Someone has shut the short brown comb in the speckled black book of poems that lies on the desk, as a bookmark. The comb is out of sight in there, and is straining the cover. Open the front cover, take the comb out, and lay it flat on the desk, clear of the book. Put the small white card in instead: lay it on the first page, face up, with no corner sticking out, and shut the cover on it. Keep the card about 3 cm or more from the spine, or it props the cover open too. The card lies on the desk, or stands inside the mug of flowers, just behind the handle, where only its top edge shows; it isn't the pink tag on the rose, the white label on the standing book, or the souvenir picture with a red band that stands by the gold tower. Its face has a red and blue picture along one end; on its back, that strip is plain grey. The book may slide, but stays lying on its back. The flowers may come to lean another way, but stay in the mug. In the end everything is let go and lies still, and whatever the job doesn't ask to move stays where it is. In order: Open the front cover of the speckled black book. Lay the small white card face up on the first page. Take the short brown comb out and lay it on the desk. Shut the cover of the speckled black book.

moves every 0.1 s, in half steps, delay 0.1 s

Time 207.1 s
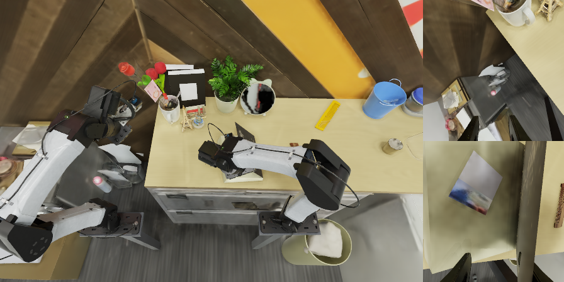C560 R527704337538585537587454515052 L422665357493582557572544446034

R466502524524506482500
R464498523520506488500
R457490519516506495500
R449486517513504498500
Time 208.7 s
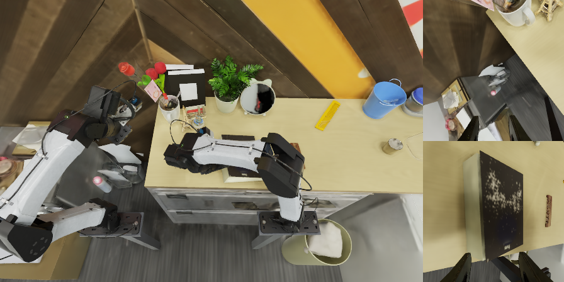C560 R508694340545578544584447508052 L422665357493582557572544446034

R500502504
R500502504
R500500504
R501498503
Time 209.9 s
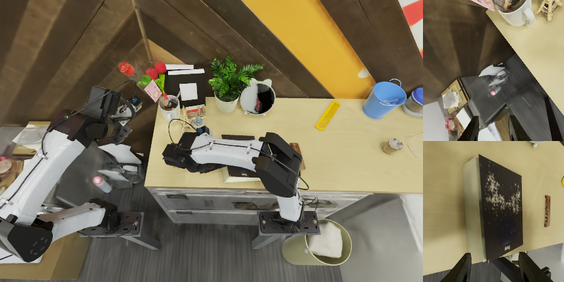C560 R507693340546577544584446507052 L422665357493582557572544446034

hold
hold
hold
hold
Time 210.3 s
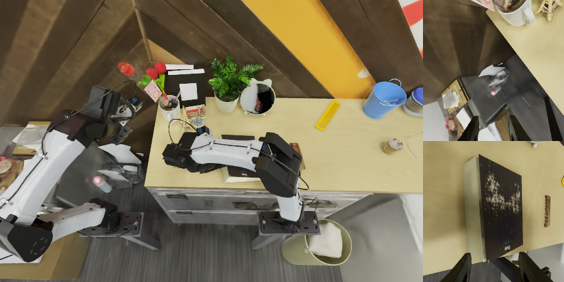C560 R507693340546577544584446507052 L422665357493582557572544446034

hold
hold
hold
hold
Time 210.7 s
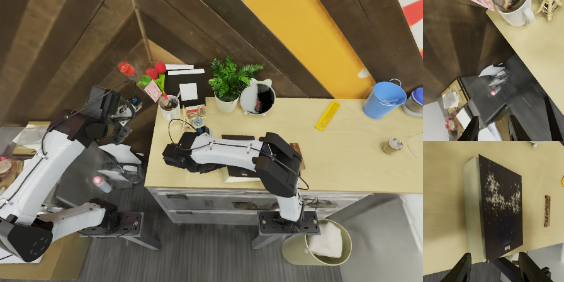C560 R507693340546577544584446507052 L422665357493582557572544446034

done
